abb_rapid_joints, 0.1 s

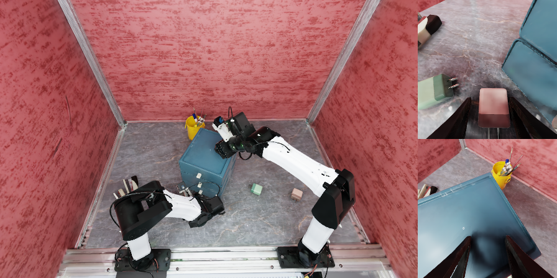R joints 40 100 95 -44 -1 0, 365 -3 235, 50 41 -76, 64 -77 1, 54. L joints -60 100 40 -30 -50 -91, 231 159 18, 67 38 -64, 50 -86 1, 60. Camera -141 57 880, 65 -1 -76, -2 -100 0
T_ROB_R: MoveAbsJ [39.5,100.3,95.4,-44.3,-0.9,-0.1], vmax, fine, tool0;
T_ROB_R: g_MoveTo 53.7;
T_ROB_L: MoveAbsJ [-60.2,100.2,40.2,-29.6,-50.1,-91.0], vmax, fine, tool0;
T_ROB_L: g_MoveTo 60.0;

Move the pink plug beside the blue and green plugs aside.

T_ROB_R: MoveAbsJ [39.5,101.9,94.6,-47.3,-0.7,0.3], vmax, fine, tool0;
T_ROB_R: g_MoveTo 54.4;
T_ROB_L: MoveAbsJ [-59.9,100.7,40.4,-29.7,-50.2,-90.9], vmax, fine, tool0;
T_ROB_L: g_MoveTo 61.0;
